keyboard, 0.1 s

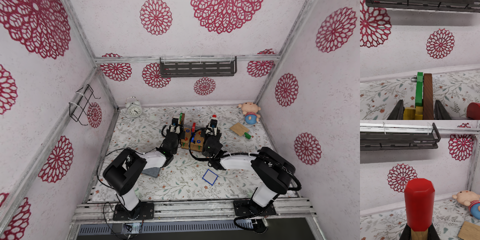R 171 635 515, 25 -9 96, 97 3 -25, 14. L -16 671 543, 19 2 98, 98 -1 -19, 34. Camera 891, -1 77 64, 100 1 0

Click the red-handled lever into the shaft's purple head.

R> f1 w2 k1 x13
